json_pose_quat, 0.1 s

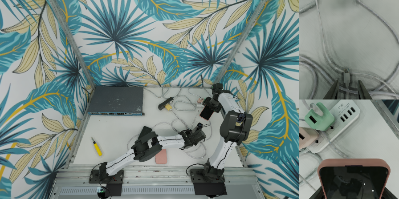R 435 -423 115, 24 -20 -95, -64 -77 -1, 74. L 260 -277 33, 57 -48 -67, -65 -76 -2, 28. Camera -106 59 897, 62 -2 -78, -1 -100 1
{"right": {"position": [0.435, -0.423, 0.115], "rotation": [0.052, 0.928, -0.338, 0.150], "gripper": 0.074}, "left": {"position": [0.260, -0.277, 0.033], "rotation": [0.135, 0.855, -0.322, 0.383], "gripper": 0.028}}

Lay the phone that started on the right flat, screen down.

{"right": {"position": [0.423, -0.387, 0.130], "rotation": [-0.020, 0.937, -0.320, 0.140], "gripper": 0.060}, "left": {"position": [0.260, -0.263, 0.066], "rotation": [0.193, 0.861, -0.300, 0.362]}}
